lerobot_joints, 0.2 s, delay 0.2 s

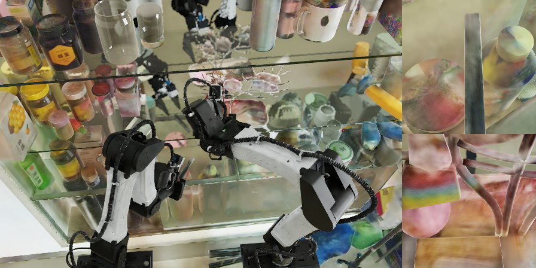R joints 42 77 58 -26 42 31, 338 -76 310, 84 -14 -52, -15 -99 4, 72. L joints -30 124 20 68 0 0, 311 49 36, 69 -40 -60, -51 -86 0, 51. Camera -311 6 1058, 62 -4 -78, -7 -100 -1
{"right_j1.pos": 41.9, "right_j2.pos": 77.3, "right_j3.pos": 58.5, "right_j4.pos": -26.1, "right_j5.pos": 42.1, "right_j6.pos": 31.3, "right_grip.pos": 77, "left_j1.pos": -30.1, "left_j2.pos": 124.3, "left_j3.pos": 19.7, "left_j4.pos": 67.8, "left_j5.pos": 0.3, "left_j6.pos": 0.4, "left_grip.pos": 55}

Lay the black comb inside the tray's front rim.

{"right_j1.pos": 53.3, "right_j2.pos": 69.0, "right_j3.pos": 62.3, "right_j4.pos": -46.5, "right_j5.pos": 50.1, "right_j6.pos": 43.4, "right_grip.pos": 77, "left_j1.pos": -29.7, "left_j2.pos": 129.7, "left_j3.pos": 24.9, "left_j4.pos": 69.5, "left_j5.pos": 0.8, "left_j6.pos": 1.1, "left_grip.pos": 53}
